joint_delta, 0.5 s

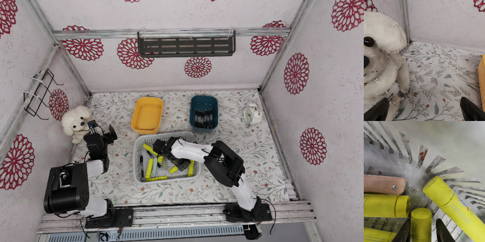R joints 56 122 87 -61 15 111, 246 -29 24, 16 -26 -95, -82 -58 2, 32. L joints 7 87 26 45 -9 -4, 395 383 130, 91 27 -30, 29 -96 1, 92. Camera -113 1 951, 55 -3 -83, -4 -100 1

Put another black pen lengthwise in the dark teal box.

R504402567421457328498
